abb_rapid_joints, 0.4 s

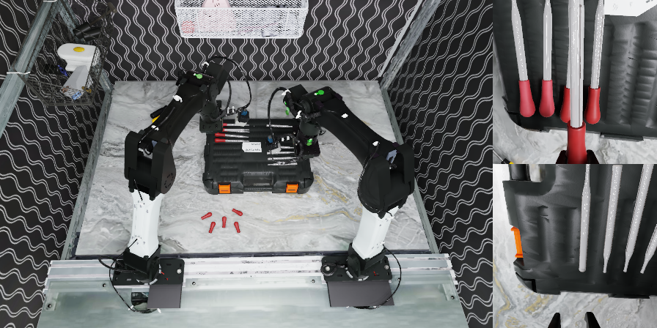R joints 26 108 97 -80 1 -66, 315 -152 147, -3 -1 -100, 100 3 -3, 17. L joints -23 125 118 -73 2 67, 423 115 144, 15 -10 -98, -99 1 -15, 10. Camera -148 40 944, 48 -2 -88, -2 -100 2
T_ROB_R: MoveAbsJ [26.0,108.4,97.3,-80.2,0.6,-65.9], vmax, fine, tool0;
T_ROB_R: g_MoveTo 16.7;
T_ROB_L: MoveAbsJ [-23.1,124.5,118.2,-73.2,2.2,67.5], vmax, fine, tool0;
T_ROB_L: g_MoveTo 10.2;

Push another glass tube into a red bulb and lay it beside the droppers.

T_ROB_R: MoveAbsJ [25.8,108.9,97.1,-78.4,0.8,-65.6], vmax, fine, tool0;
T_ROB_R: g_MoveTo 16.3;
T_ROB_L: MoveAbsJ [-23.8,125.8,116.2,-79.2,4.6,67.5], vmax, fine, tool0;
T_ROB_L: g_MoveTo 0.0;
